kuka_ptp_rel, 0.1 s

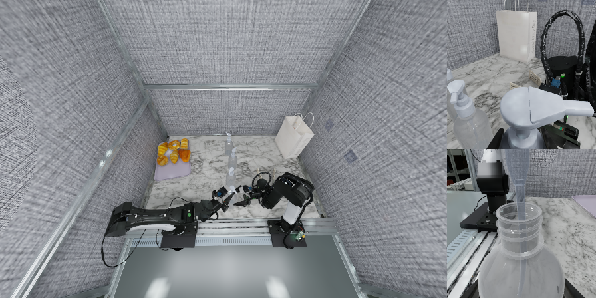R joints 39 104 13 81 -60 -9, 137 -6 111, -17 98 -10, 99 17 -1, 65. L joints -82 49 21 19 -32 -4, 130 13 238, 64 -76 -13, -76 -64 -2, 29. Camera -120 56 905, 62 -1 -79, -1 -100 0

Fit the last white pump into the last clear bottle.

R: GRIP(60.3)
L: PTP_REL {A1 -0.03, A2 1.21, A3 -1.33, A4 3.06, A5 -0.11, A6 0.17}
L: GRIP(17.9)
